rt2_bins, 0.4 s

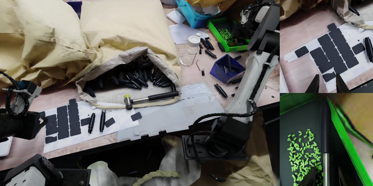R 505 -632 27, 55 -25 -80, -36 -93 4, 40. L 171 278 97, 47 -19 -86, -38 -92 0, 28. Camera -83 16 553, 53 -12 -84, -20 -98 1

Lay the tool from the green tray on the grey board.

0 128 128 128 128 128 128 146 128 128 128 128 128 128 177
